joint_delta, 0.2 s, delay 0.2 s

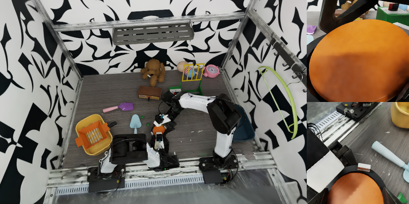R joints 37 106 70 -51 -53 -90, 184 6 110, -48 64 -60, 79 61 2, 69. L joints -92 117 43 -1 -75 -74, 168 8 37, 96 -5 -26, -5 -100 0, 62. Camera -181 50 940, 56 -3 -83, -8 -100 -2

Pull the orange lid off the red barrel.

R486569649286500343489 L503497493516501513459
